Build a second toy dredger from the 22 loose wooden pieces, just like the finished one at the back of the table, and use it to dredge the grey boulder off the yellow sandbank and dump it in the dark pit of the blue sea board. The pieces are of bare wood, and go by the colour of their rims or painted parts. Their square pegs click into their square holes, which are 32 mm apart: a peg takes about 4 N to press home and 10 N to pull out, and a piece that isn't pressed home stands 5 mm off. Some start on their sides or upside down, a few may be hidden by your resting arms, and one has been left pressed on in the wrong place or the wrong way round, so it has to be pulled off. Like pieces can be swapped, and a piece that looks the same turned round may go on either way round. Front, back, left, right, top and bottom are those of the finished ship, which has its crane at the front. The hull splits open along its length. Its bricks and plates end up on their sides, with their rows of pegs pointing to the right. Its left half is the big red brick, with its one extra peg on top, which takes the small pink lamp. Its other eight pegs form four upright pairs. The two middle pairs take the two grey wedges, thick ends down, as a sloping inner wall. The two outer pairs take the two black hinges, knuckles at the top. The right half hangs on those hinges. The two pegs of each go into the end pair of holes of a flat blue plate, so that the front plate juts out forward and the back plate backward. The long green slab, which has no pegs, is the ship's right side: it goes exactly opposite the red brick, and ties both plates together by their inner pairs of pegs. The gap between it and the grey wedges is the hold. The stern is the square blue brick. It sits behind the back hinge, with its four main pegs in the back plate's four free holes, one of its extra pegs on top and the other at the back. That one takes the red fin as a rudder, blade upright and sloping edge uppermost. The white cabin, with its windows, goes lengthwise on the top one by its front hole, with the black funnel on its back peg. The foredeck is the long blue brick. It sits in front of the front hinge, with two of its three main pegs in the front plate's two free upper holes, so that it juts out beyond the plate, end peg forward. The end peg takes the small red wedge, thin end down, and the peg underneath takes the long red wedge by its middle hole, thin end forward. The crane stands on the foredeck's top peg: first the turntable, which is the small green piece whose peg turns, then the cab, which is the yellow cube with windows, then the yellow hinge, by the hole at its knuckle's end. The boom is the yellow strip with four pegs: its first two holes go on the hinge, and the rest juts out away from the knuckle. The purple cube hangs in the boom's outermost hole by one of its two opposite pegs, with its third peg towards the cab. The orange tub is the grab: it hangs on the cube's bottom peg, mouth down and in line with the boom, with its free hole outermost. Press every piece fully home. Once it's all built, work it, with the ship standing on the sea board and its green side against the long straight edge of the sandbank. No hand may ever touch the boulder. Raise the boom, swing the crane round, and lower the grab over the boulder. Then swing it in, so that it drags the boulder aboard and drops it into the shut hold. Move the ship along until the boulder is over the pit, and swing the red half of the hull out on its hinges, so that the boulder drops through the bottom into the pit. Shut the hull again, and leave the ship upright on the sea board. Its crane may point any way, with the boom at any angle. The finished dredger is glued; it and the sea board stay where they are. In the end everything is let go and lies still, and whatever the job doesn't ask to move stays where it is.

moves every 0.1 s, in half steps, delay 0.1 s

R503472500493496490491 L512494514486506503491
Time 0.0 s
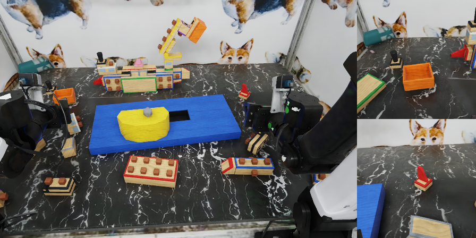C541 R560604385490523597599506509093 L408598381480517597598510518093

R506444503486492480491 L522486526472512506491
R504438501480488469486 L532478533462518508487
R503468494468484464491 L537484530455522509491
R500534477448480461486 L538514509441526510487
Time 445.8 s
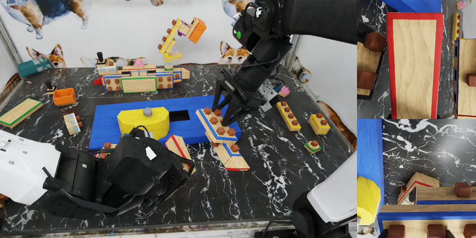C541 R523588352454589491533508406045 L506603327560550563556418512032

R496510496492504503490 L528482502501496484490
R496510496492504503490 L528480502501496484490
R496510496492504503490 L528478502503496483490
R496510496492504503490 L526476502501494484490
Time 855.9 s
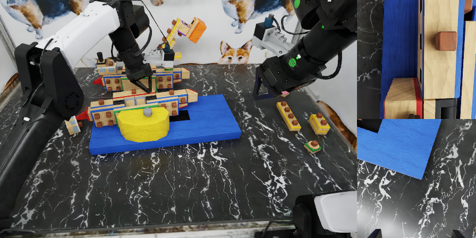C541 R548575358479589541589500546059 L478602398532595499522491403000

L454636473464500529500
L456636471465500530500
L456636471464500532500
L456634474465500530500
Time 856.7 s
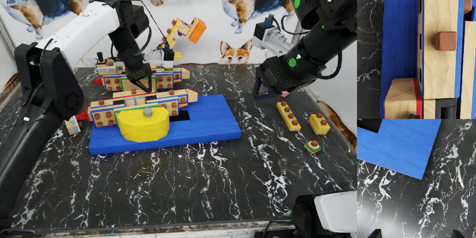C541 R548575358479589541589500546059 L478602398533594498522491403000

L453636474464498532500
L454636473464500532500
L500500500500500500500
hold
L496506501
L496506501
L496498501506498494500
L496490499514498486500
L496478507522496477500
L503474534532494470500
L510474573542494465500
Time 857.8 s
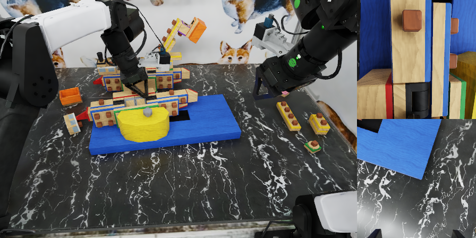C541 R548575358479589541589500546059 L477602391539592499521489403000

L504474593542492465500
L500480603538492470500
L500486600534494477500
L501490579525496483500
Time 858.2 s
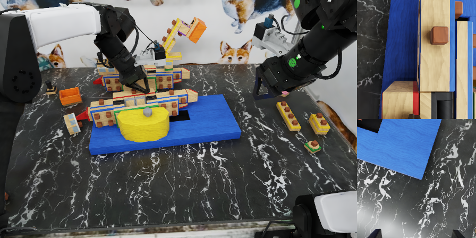C541 R548575358479589541589500546059 L477601400549587510524498403000

L502506561518498490500
L501520551513498493500
L498528548510498496500
L495530543510498496500
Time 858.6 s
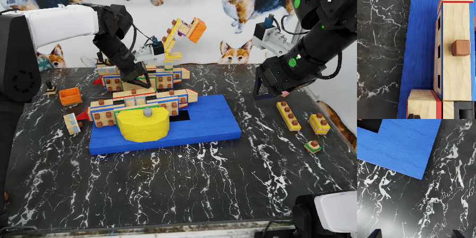C541 R548575358479589541589500546059 L478602403552584513524500403000

L494530538510498498500
L492530534510498498500
L492532531508498500500
L491536530508498500500
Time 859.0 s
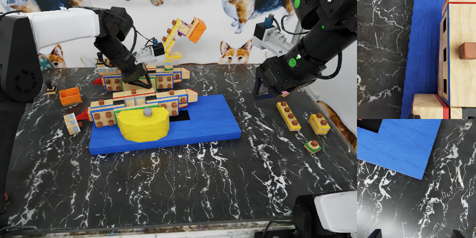C541 R548575358479589541589500546059 L478602404554583514524500403000

L491540527509496503500
L489540528507496504500
L488540530507496507500
L488540530506496506500
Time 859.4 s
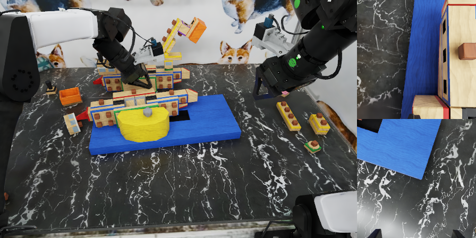C541 R548575358479589541589500546059 L478602404555582514524501403000

L488540530506496506500
L486540529506496506500
L488540530506496506500
L488540530506496506500
L488540530506496506500
L489540523506496506500
L489540517506496506500
L490540513504496507500
L487540510503496508500
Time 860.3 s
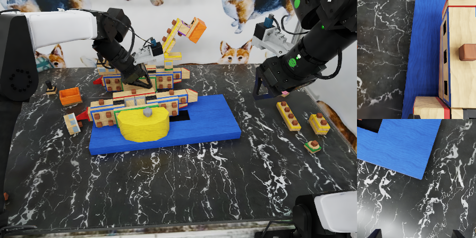C541 R548575358479589541589500546059 L478602404557581516524502403000

L490540504502496510500
L489540503502496510500
L490540499500496511500
L491540492499496510500
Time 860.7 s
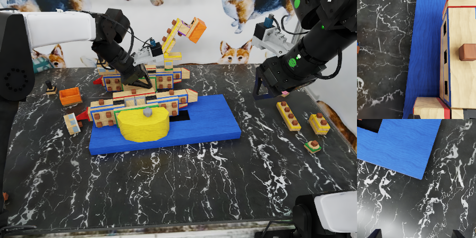C541 R548575358479589541589500546059 L478602404557580518524504403000

L491540492497496511500
L493538487496496510500
L494538483495496511500
L493538482493496513500
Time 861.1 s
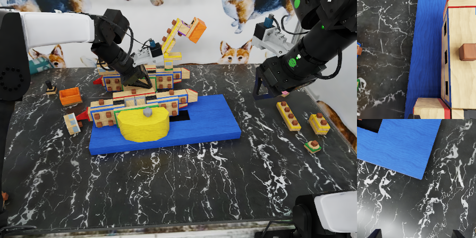C541 R548575358479589541589500546059 L478602404558579520524507403000

L494538477492496511500
L495540470489496512500
L495538470487496510500
L495538465485496510500
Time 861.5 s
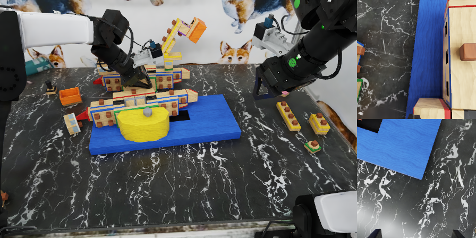C541 R548575358479589541589500546059 L478602404557579523525511404000

L498540459485496510500
L498540459485498510500
L496540460482498510500
L495540465480498509500
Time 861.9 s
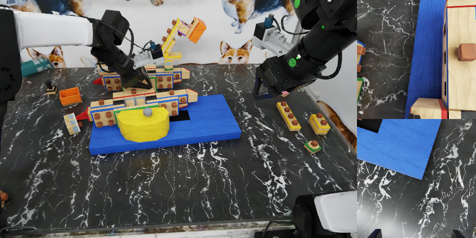C541 R548575358479589541589500546059 L479602403556579525526512404000

L495540465480498509500
L495540465480498509500
L495540465480500509500
L495540465480500509500
L495540465480500509500
L495538465480500509500
L494516486480498509500
L492494506479498510500
L490490519480498509500
L488490527489498506500
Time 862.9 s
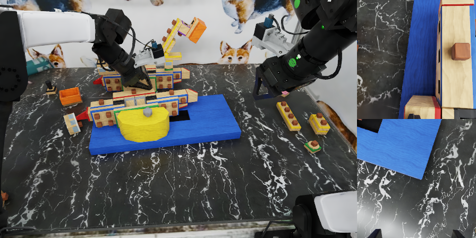C541 R548575358479589541589500546059 L479601404554582519525506403000

L485494516493498504500
L483498514
L482500522
L484502529
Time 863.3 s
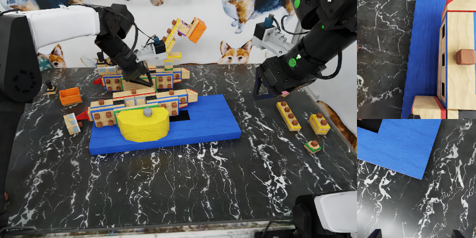C541 R548575358479589541589500546059 L479600404553584515525501403000

L486502534
L488502533
L489500526
L489502520
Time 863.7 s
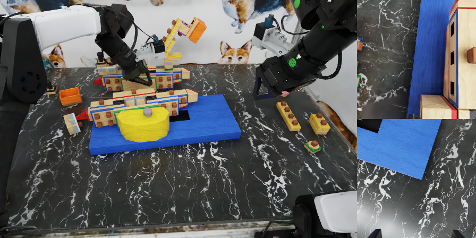C541 R548575358479589541589500546059 L478601406552584515525501403000

L490500519
L492498520506500500500
L492498520
L492498520
L492498520506498500500
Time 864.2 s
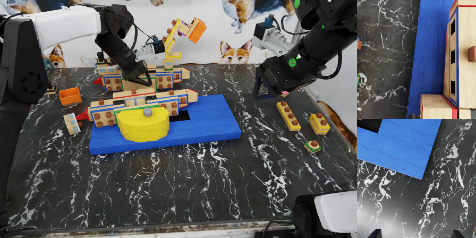C541 R548575358479589541589500546059 L478601406552584514525501403000

L492498520507498498500
L490498519506498500500
L493498519
L495498517
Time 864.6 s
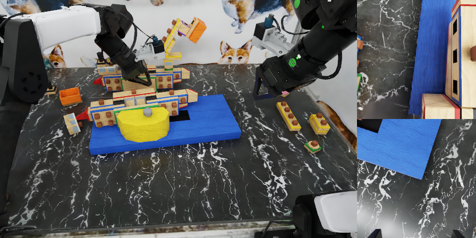C541 R548575358479589541589500546059 L478601407552584515525501403000

L495498517
L493498516
L493498516
L493498516
L493498516
L493498516
L493498516
L493498516
L493498516
L493498516
L495498514
L499498513
L502498510
L502498507
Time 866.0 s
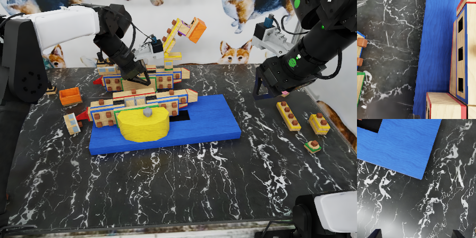C541 R548575358479589541589500546059 L477601408552584516526502403000

L502498507
L500498506
L500498506
L501510504
L500518503
L500522503
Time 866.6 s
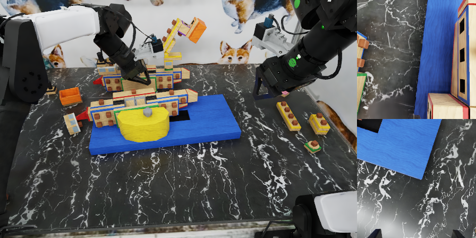C541 R548575358479589541589500546059 L477603409552584516526503403000

L499526499
L500518500
L500520497
L500512497
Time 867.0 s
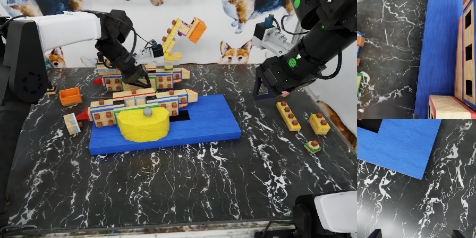C541 R548575358479589541589500546059 L477606408552584516526502403000

L501508499
L503506497
L501504496
L501500493
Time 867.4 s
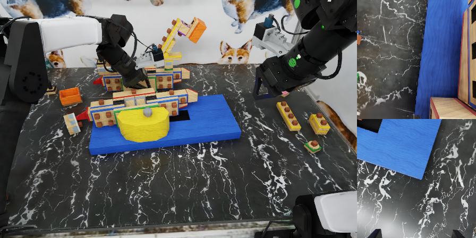C541 R548575358479589541589500546059 L477609409552583517526503403000

L500496489
L501494487
L500492486
L500492486
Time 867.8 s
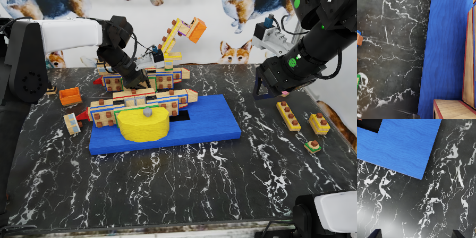C541 R548575358479589541589500546059 L477609409553583517526504403000

L500492486
L500492486
L500492486
L500492486
L500492489
L498492490
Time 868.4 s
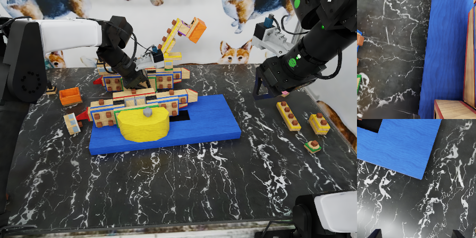C541 R548575358479589541589500546059 L477609409553583518526505404000

L497492492
L498494493
L498494493
L500494492
L500494492
L498494493
L498494493
L498494493
L498492493
L498494493
L498494493
L498494493
L498494493
L498494493
L500494486
L501494482
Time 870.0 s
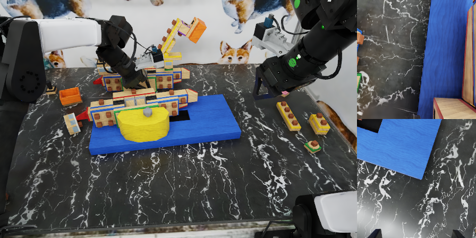C541 R548575358479589541589500546059 L476608409552583518526505404000

L503498483
L507502481
L508508480
L510508481
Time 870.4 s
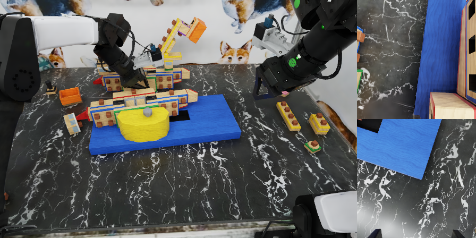C541 R548575358479589541589500546059 L476607408552583520526507404000

L511510474494502497500
L512512470493502499500
L514512471491502497500
L516514466490502499500
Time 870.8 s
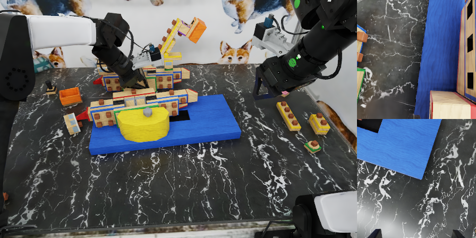C541 R548575358479589541589500546059 L475606407552582522527509404000

L518518461490502499500
L518518461487502499500
L519518457484502499500
L520522453484504499500
